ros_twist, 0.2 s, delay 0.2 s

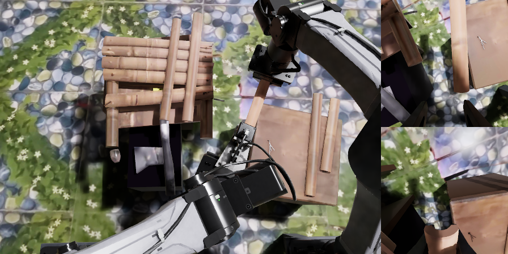R 422 -155 320, 5 -6 -100, -39 -92 4, 24. L 197 -31 361, 44 -18 -88, -42 -91 -2, 48. Camera 120 51 943, 28 -2 -96, -2 -100 1

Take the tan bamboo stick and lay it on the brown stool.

right_twist: {linear: {x: -0.040, y: -0.155, z: -0.138}, angular: {x: 0.07, y: 0.14, z: 0.23}}
right_gripper: {position: 0.000}
left_twist: {linear: {x: 0.174, y: 0.177, z: -0.045}, angular: {x: 0.03, y: 0.08, z: 0.37}}
left_gripper: {position: 0.047}
